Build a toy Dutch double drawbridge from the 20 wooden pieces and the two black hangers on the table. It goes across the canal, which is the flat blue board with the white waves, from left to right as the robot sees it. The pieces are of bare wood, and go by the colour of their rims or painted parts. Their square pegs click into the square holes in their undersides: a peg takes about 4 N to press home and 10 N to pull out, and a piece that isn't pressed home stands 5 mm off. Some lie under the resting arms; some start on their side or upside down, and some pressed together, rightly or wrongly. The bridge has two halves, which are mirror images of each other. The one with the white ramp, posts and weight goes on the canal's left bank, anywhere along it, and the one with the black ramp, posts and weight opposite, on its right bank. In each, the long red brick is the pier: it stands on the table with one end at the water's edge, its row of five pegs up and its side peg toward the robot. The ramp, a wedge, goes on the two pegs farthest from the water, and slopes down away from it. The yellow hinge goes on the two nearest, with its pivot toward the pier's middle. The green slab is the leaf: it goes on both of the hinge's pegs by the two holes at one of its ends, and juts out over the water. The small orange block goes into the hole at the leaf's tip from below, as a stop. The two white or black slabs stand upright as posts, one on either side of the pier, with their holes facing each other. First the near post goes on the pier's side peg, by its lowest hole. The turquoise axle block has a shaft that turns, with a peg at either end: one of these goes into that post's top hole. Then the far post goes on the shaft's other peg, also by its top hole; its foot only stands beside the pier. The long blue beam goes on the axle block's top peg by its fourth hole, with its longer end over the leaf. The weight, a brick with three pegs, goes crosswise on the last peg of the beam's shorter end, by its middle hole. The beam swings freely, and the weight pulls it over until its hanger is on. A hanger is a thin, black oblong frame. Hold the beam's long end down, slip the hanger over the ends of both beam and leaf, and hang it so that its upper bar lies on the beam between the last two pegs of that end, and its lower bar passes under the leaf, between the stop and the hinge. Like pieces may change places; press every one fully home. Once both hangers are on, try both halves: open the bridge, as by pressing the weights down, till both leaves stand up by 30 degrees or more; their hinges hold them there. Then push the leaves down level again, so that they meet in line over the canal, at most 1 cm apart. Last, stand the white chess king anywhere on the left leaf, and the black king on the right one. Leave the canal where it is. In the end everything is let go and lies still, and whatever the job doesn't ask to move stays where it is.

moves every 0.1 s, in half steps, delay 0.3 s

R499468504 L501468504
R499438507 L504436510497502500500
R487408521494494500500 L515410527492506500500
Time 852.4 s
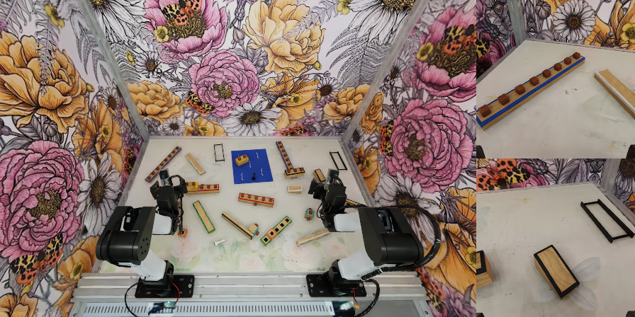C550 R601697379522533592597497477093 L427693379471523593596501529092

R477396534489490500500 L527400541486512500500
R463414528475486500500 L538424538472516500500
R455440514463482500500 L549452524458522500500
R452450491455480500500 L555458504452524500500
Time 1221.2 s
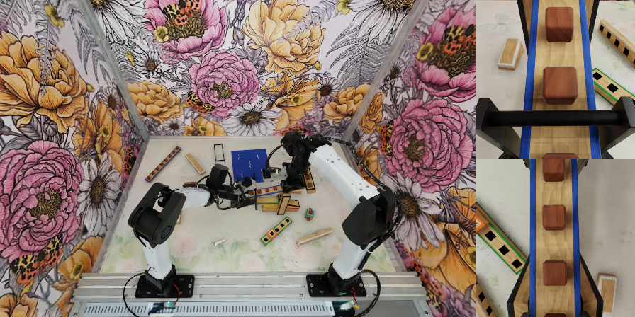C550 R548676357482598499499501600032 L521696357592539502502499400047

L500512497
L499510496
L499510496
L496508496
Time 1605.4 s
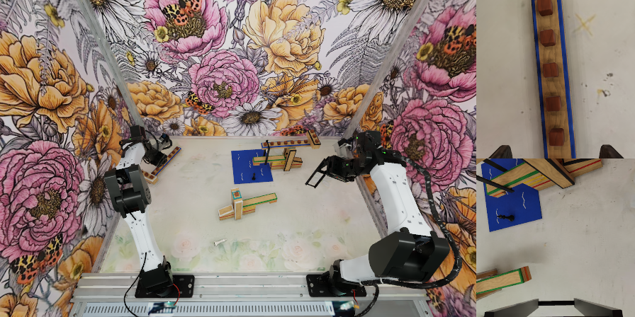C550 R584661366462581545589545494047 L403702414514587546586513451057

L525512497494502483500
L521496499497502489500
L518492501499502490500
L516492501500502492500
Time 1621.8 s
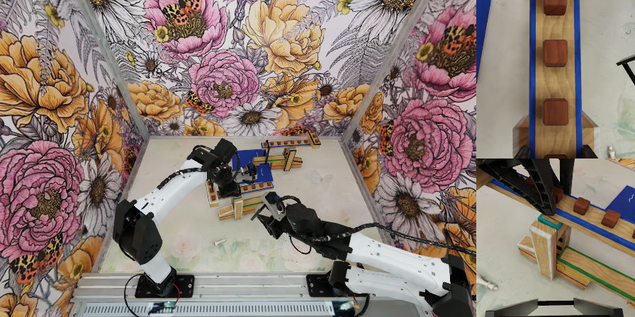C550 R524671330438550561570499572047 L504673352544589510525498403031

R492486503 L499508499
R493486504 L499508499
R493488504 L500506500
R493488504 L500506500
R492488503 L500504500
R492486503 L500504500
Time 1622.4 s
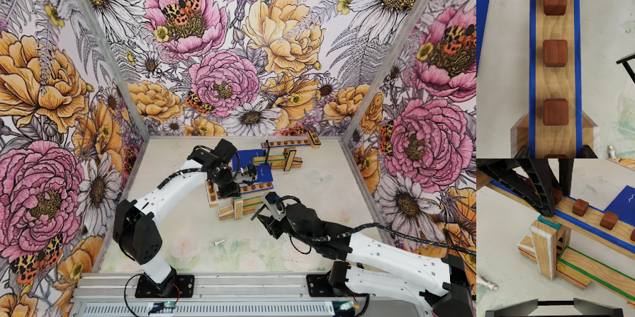C550 R524671330438550561570499572047 L504674352544589509525498403031

R492486503 L500504500
R493486504 L500504500
R493486504 L500504500
R492486503 L500504500
R492486503 L500504500
R492488503 L500504500
R493488504 L501504501
R493486504
R493486504
R492486503
R492486503
R492486503
R493486504
R493486504 L500504500500500497490
R493488504 L499508499501500496490
R493488504 L493522493499498499490
R494488503 L482536484493498504490
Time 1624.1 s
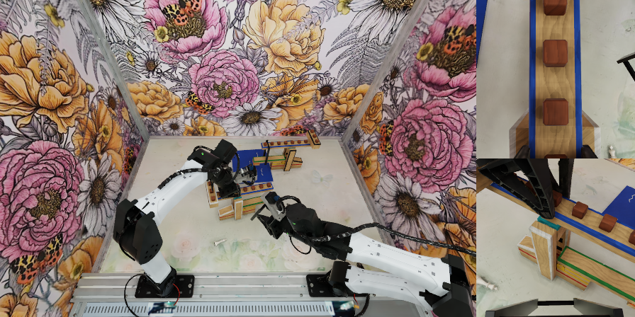C550 R524671330438550561570499572047 L504675352544589509525498403031

R494490503 L473546482489496511490
R494490503 L468554476482496518490
R494490503 L465560470479496524490
R494490503 L458570466474496528490
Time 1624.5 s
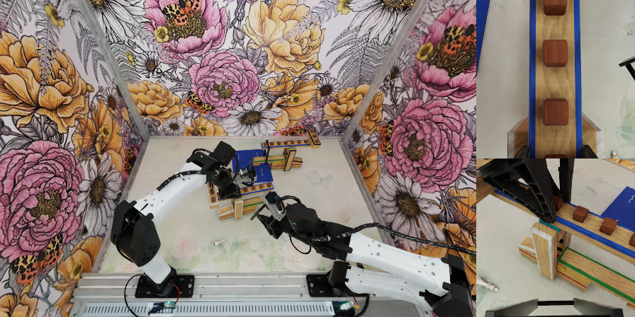C550 R524671330438550561570499572047 L504676352547588510525498403031

R494490503 L458570466476496527490
R494490503 L459568467476496527490
R496492501 L473546479483498517490
R496496501 L486526489490498510490
R497496500 L493510493496498504490
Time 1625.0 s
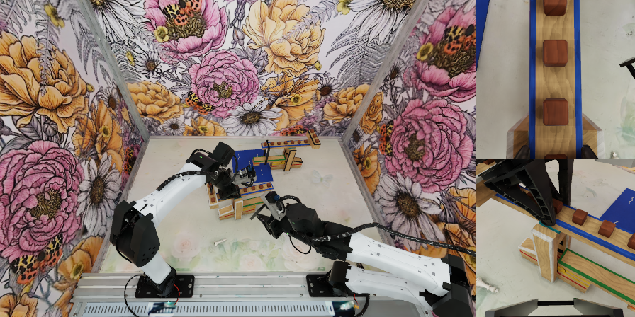C550 R524670330437548561570500572047 L504676352547587510525498403031

R497496500 L497498497499500501490
R497496500 L497498497
R497496500 L497498497
R497496500 L497498497
R497496500 L497498497
R497496500 L497498497
R497496500 L497498497
R497496500 L497498497
R499494501 L497498497
R499494501
R499494501
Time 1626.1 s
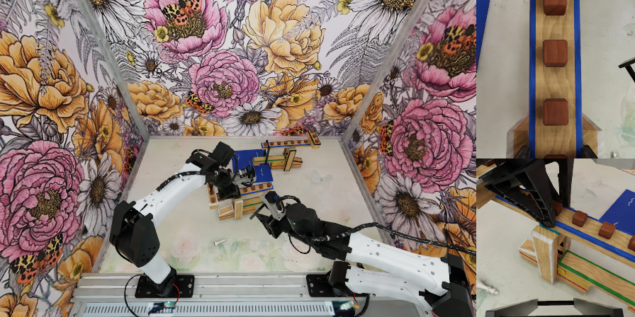C550 R523670330438548561570499572047 L504676352547587510525498403031

R499494501
R499494501
R499494501
R499494501
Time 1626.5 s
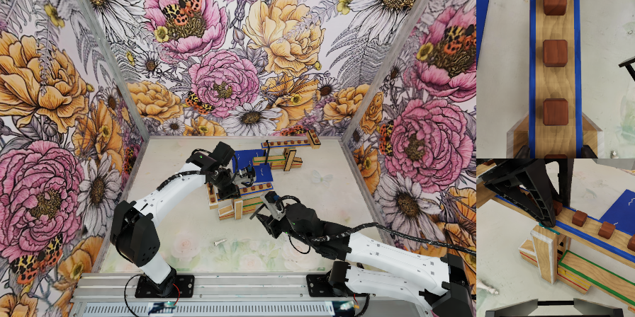C550 R523670330438548561570499572047 L503676352547588510525498403031

R500494500
hold
hold
hold
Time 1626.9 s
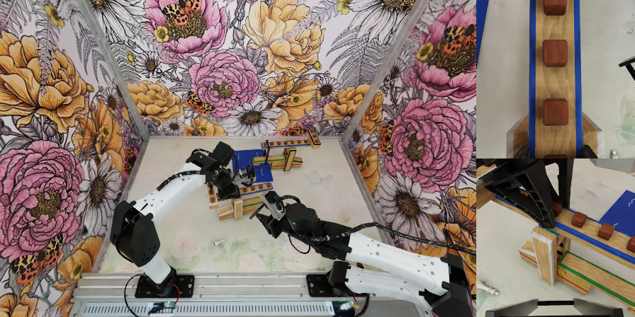C550 R523669330437548561570500572047 L503676352547588510525498403031

R517516511497500492490 L501500499499500504490
R532534524494502480490 L503500500499500510490
R564564538486500463490 L504502501497500517490
R589592544475498449490 L504502504496500521490
R610604534462486442490 L504502504496500527490
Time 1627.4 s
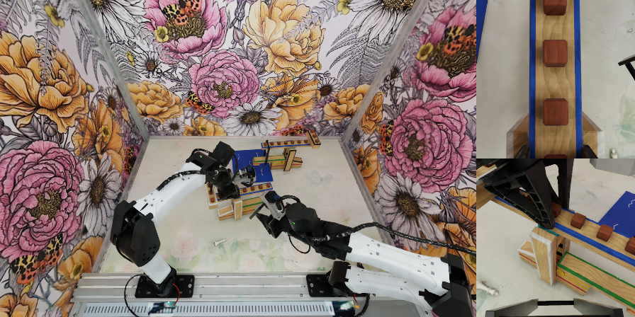C550 R524670332439549562570498571047 L503676352545589509525497403031

R617606516454476439490 L503502503496498530490
R599588512451450448490 L503502500496498530490
R576574512449428455490 L501502501497496528490
R540558514456410470490 L501502501499496524490
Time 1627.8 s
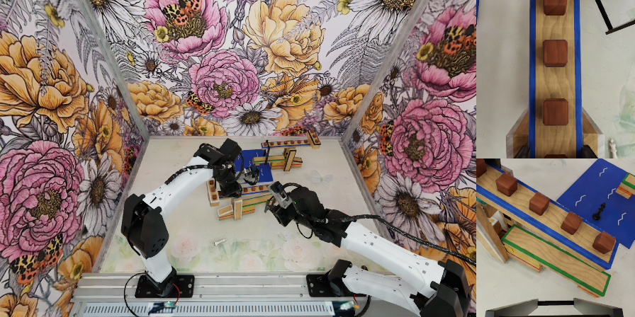C550 R541680345457568559573488567047 L504676352534594505524497403031

R510548507463400486490 L501502501499496521490
R497536494467394504490 L500502500500496514490
R500526492469392517490 L499500501501496507490
R506516492474396534490
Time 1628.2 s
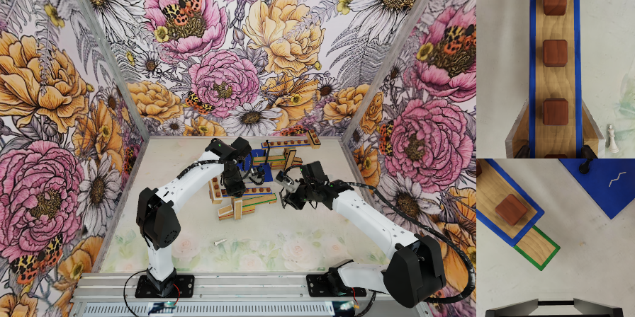C550 R552688357461586534548488587047 L505677352521598502524497403031

R507510487474400548490 L501500504
R483502466477420551490 L501500504
R458494446477440548490 L501500504
R455486429477462537490 L501500504
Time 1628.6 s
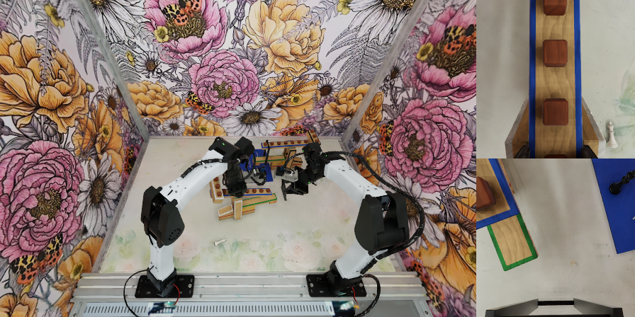C550 R555691369447584507502493600047 L505677352519598502524497403031

R463482435476478527490 L501500504
R478488443474490520490 L501500504
R486496446472496514490
R489500449470498513490
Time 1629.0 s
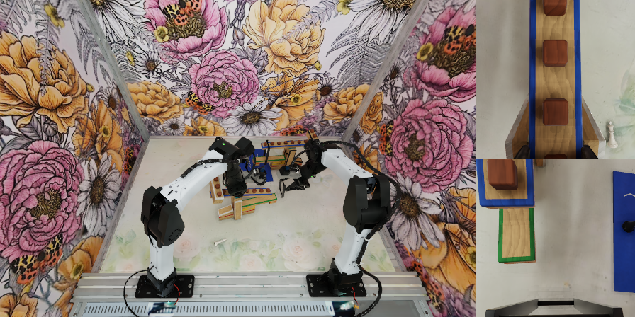C550 R552691369436576494479490597047 L505677352518598502525497403031

R489500449470500510490
R490500448470500510490
R492502449469500508490
R492502449469500508490
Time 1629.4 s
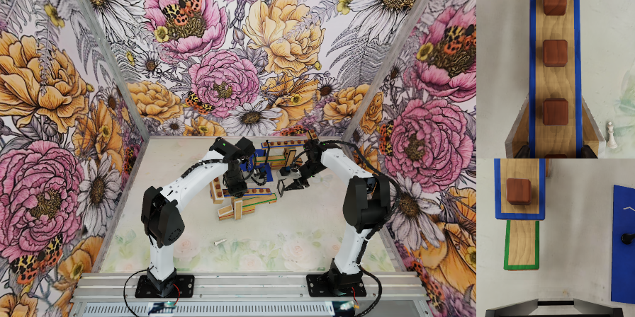C550 R551691369434575494477488597047 L505677352518598502525498403031

R492502449469502508490
R492502449469502508490
R490502450469502508490
R490502450469500508490
R490502450469500508490
R492502449469500508490
R490502450469502508490
R490502450469502508490
R490502450469502508490
R490502450469500508490
R490502450470500510490
R492502452472500508490
R493504456473502507490
R494504455472502506490
R494506455472502506490
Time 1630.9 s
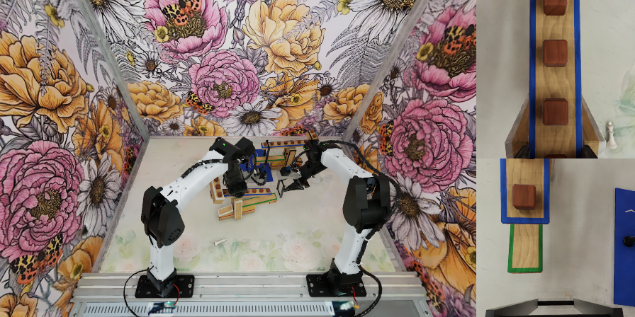C550 R551690368433574493477489597047 L505677352518598503526498403031

R494504455472500506490
R500504458470500507490
R506502460467500507490
R500500463467500507490
R490498462472500506490
R486496458475500506490
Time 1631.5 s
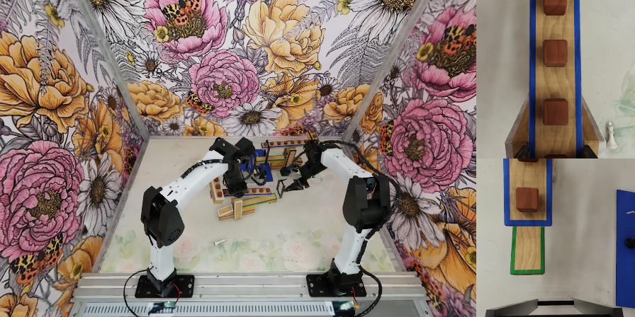C550 R551691368433574490476491597047 L505677352518598503526498403031

R482496456475502506490
R482496456475502506490
R485496459476502507490
R490496462477504506490
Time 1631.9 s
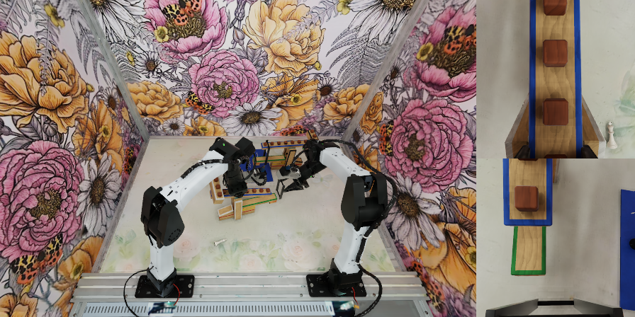C550 R550691368433573489476493597047 L505677352518598503526498403031

R494496463477504506490
R494498463477504506490
R494498463477504506490
R496496462477502506490
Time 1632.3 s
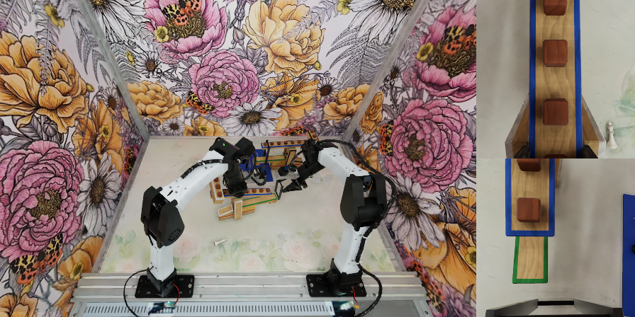C550 R549691367433573488475494597047 L505677352518598503526498403031

R496498462477502506490
R496498462477502506490
R496498462477502506490
R496498462477502506490
R496498462477502506490
R497498463479502504490
R499498467482502501490
R499498479487502501490
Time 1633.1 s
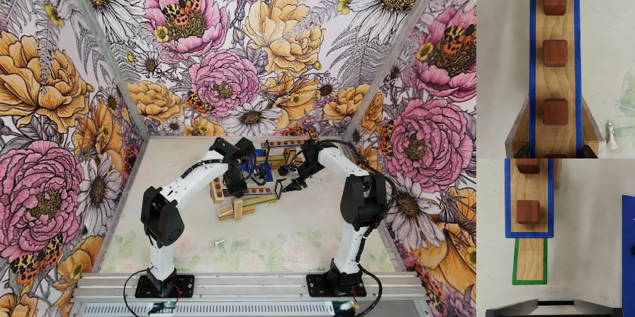C550 R548690367432572487476495597047 L505677352518598503526498403031

R500498483489502500490
R500498486492502500490
R500498486492502500490
R501498487492502500490
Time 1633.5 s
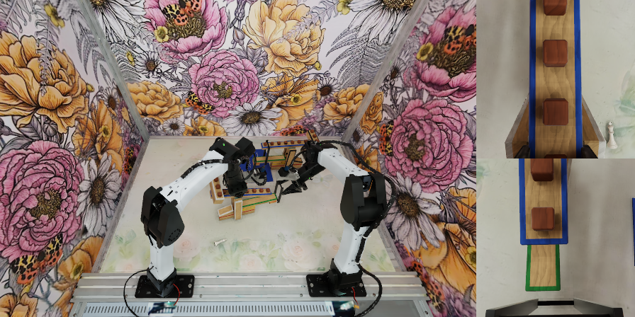C550 R548691364431571484476499597047 L505677352518598503526498403031

R501498487493500499490
R501496487493500499490
R501496487493500499490
R501496487493500499490
R500498489493500499490
R501498490494500500490
R501498490
R501496490493500499490
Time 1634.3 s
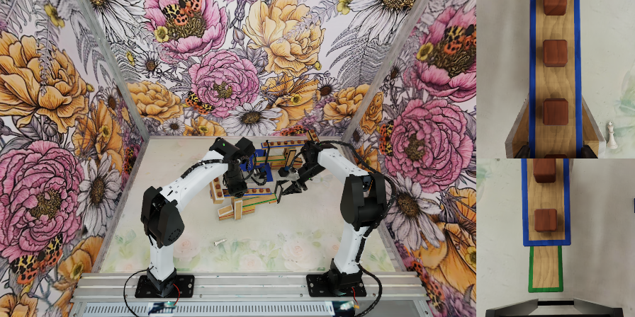C550 R548691364431570483476500597047 L505677352518598503526498403031

R501496490493500499490
R501496490493500499490
R501496493
R501496493
R501496496
R500498497
hold
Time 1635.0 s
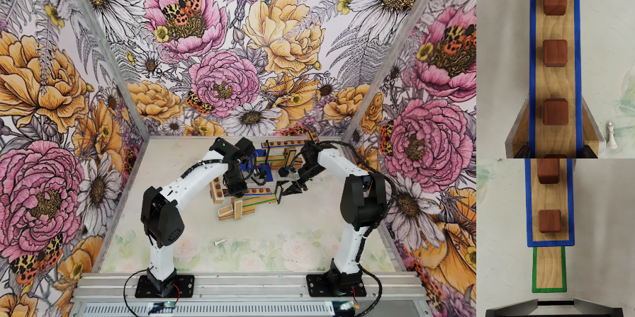C550 R548691363431570482476502597047 L505677352518598503526498403031

hold
R496498499
R492498497
R482498496
R477498494
R477498497
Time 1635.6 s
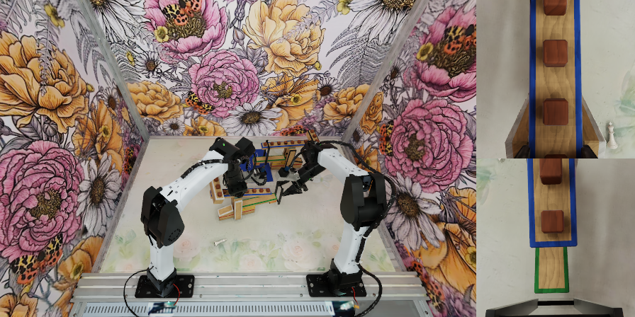C550 R548691363431570481476502597047 L505677352518598503526498403031

R479498499
R487498501
R486498500
R486498497
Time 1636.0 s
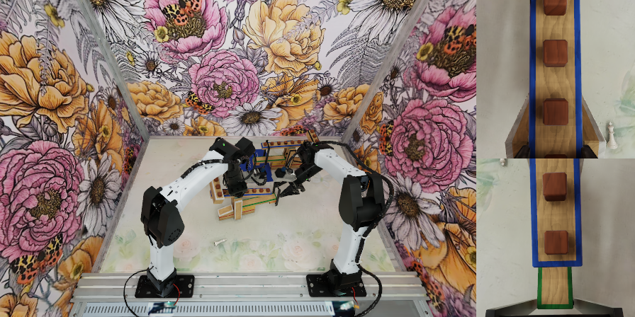C550 R544691361432570480475504597047 L505677352518598503526498403031

R482496496
R486494497
R492492500
R499490501
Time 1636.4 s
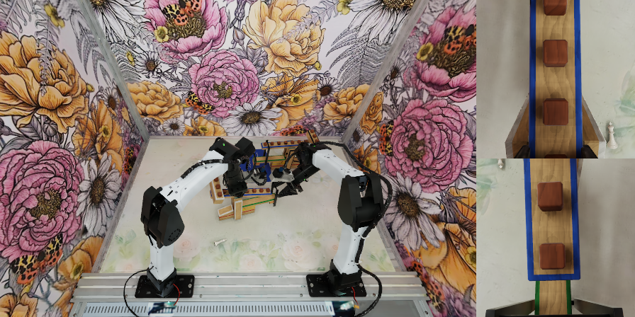C550 R542691361432570479476505597047 L505677352518598503526498403031

R499490501
R499490501
R499490501
R499490501
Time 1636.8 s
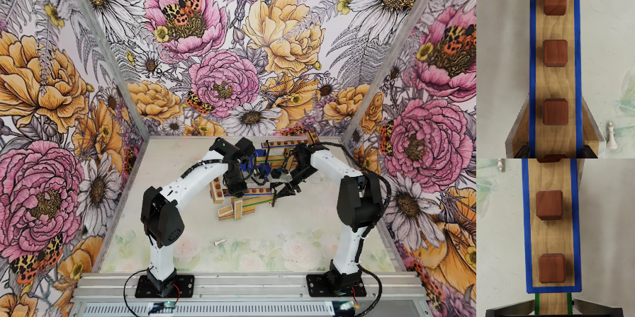C550 R541692361432570479476506597047 L505677352518598503526498403031

R499490501
R500490500
R500492500
R500494500
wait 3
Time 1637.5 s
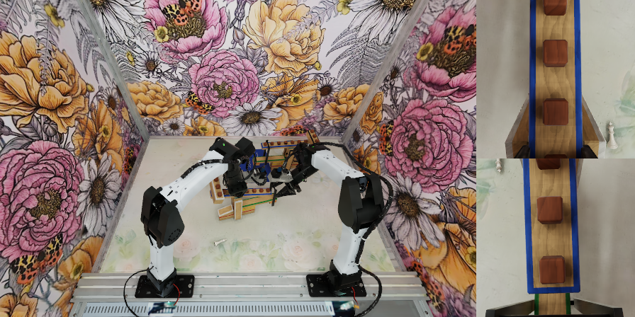C550 R541690361431570481476504597047 L505677352518598503526498403031

R496500499
R490498496
R477498494
R470498493
R473498496
R479498499
R483498500
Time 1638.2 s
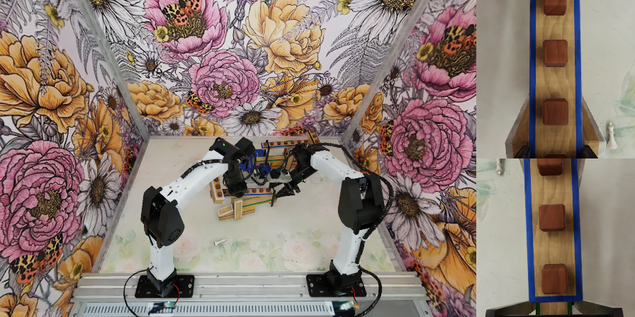C550 R539690360432570480476504597047 L505677352518598503526498403031

R482498499
R484498499
R483498500
R490500501
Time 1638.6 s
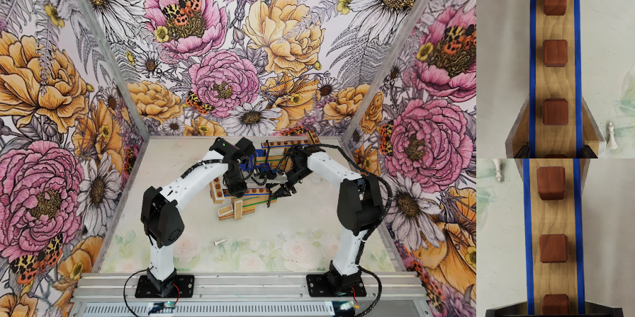C550 R536690359431570480476504597047 L505677352518598503526498403031

R493500501
hold
R497498503
hold
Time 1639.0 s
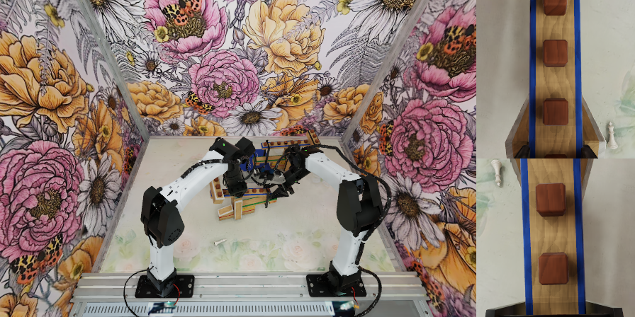C550 R534691359431570480476504597047 L505677352518598503526498403031

hold
hold
hold
hold
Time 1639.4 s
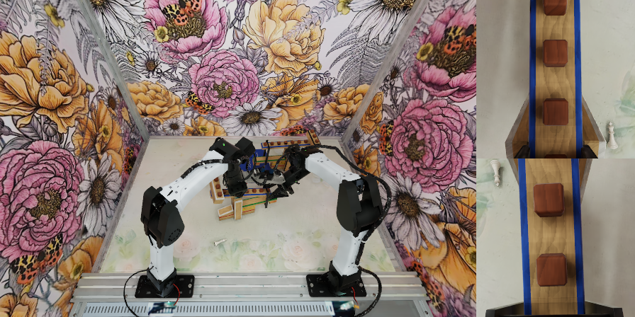C550 R534691359431570481477504597047 L505677352518598503526498403031

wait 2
L500500500500500497490
L499498499500500494490
L499498499503500492490
L500498497501500490490
L501498499501500493490
hold
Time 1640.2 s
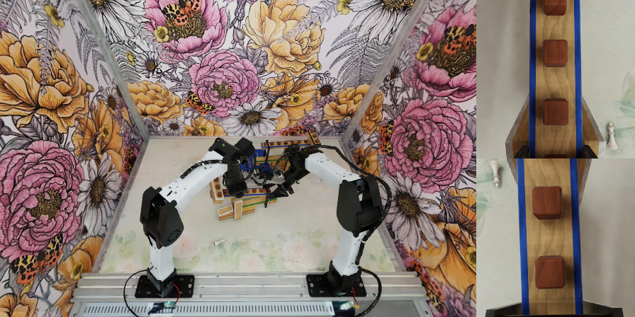C550 R533690359431570481477503597047 L505677352519598504526499403031

hold
hold
hold
hold
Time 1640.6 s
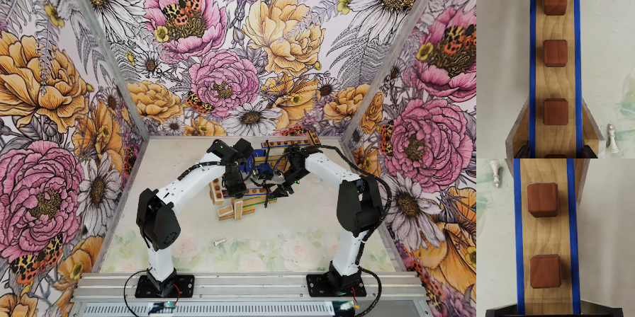C550 R533690359431570481477503597047 L505677352521598505526499403031

hold
hold
hold
hold
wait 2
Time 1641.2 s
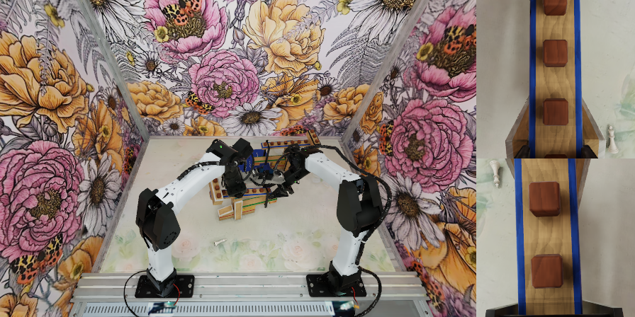C550 R533690359431570481477503597047 L505677352522597505526499403031

R496502499 L500500500
R493506496 L499500499501500496490
R489506494 L499500499501500493490
R490508493 L499500499501500493490
R493508496 L500500500501500493490
R494506497 L499500499501500493490
R497506500
R499504499
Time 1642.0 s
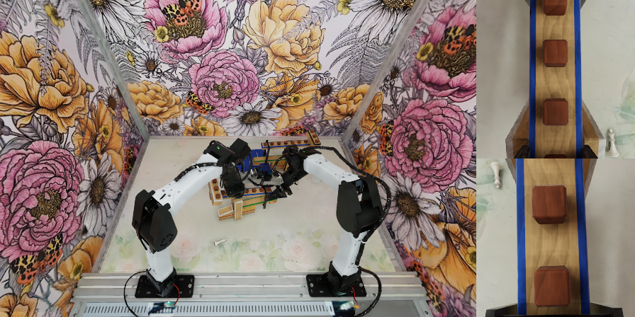C550 R531691358431570481476503597047 L505677352526596506526499403031

R500504500
R501506499
R501506499
R501504499
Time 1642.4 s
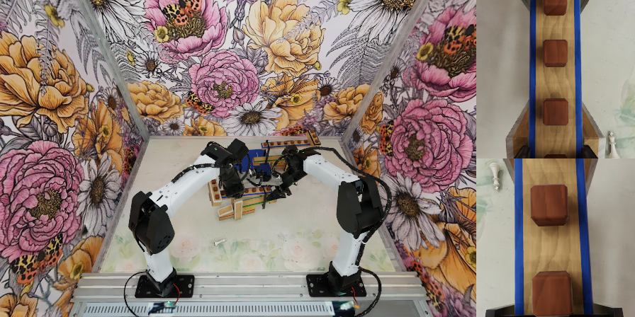C550 R531691358431570481476503597047 L505677352528596506526499403031

R501506499
R501504499
R501504499
R501504499
R501504499
R501504499
R501504499
R501504499
R501504499
R501504499
R501504499
R501504499
R501504499
R501504499
R501504499
R501504499
R501504499
R501504499
R501504499
R501504499500500497518
R501504499500500497518
R501504499500500497516
hold
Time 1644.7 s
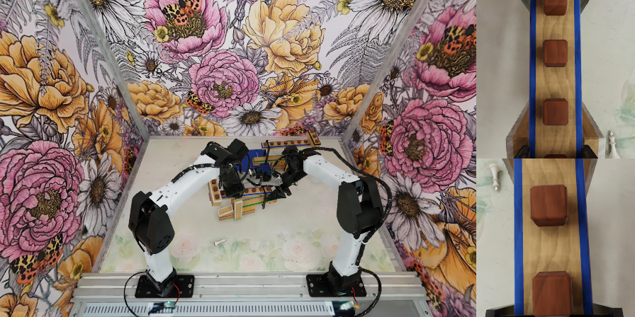C550 R531691358431570481477503597048 L505677352528596506526499403031

R500498506
R500498506
R500498506
R500498506
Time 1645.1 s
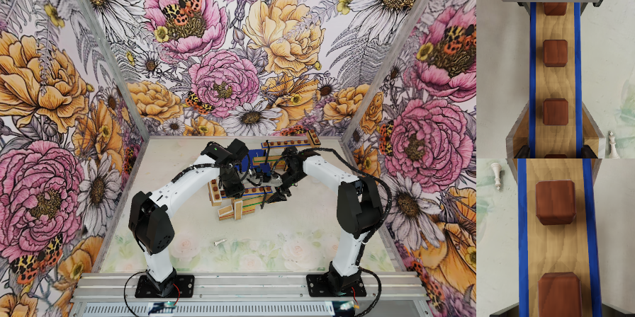C550 R531692357431570481477504597064 L505677352528596506526499403031

R527492513
R554488520
R573484523
R579484526
R557492514
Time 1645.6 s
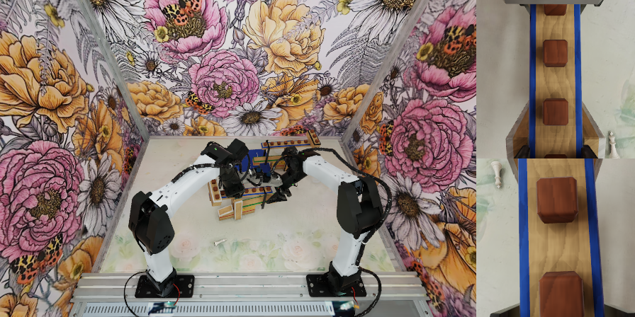C550 R533692357432570480476504597064 L505677352528596506526499403031

R545500506497494500500
R540504503496494501500 L500500500501500496490
R541504507496496501500
R535504507 L499500499
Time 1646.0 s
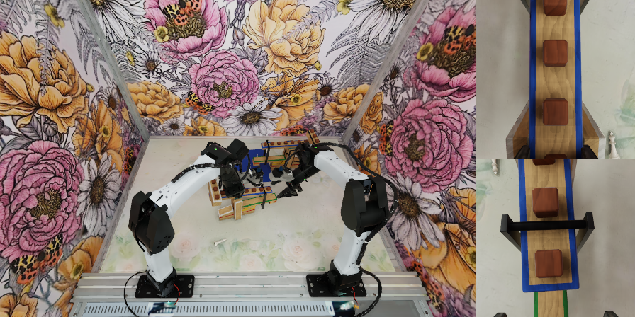C550 R543688361431570483478501598064 L505677352528596506526499403031

R528502506 L499500499501500493490
R524502504 L499500499501500493490
R525502506 L499500499503500492490
R525504506 L499500499501500493490
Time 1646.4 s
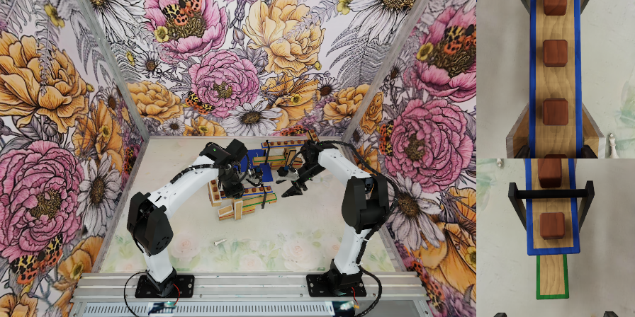C550 R547688362431570483477501597064 L504676352530595507526499403031

R521506504 L497500500503500489490
R514508503 L497500500503500486490
R510508501 L497500500503500483490
R510508501 L497500500504500482490
